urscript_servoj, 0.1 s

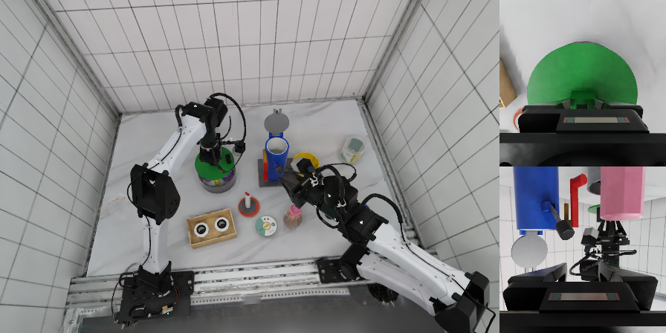R joints 40 42 31 -4 0 -1, 239 -108 243, 74 62 -26, -64 77 0, 41. L joints -26 123 120 -85 0 66, 378 119 142, 3 -1 -100, 100 -4 3, 28. Camera -121 13 933, 50 -2 -86, -7 -100 -2
servoj([0.6931, 0.7295, 0.5430, -0.0751, 0.0021, -0.0096]) # right
rq_move(145) # right
servoj([-0.4555, 2.1543, 2.0908, -1.4805, -0.0077, 1.1535]) # left
rq_move(179) # left

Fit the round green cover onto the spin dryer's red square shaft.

servoj([-0.4514, 2.1806, 2.0586, -1.4278, -0.0085, 1.1941]) # left
rq_move(194) # left
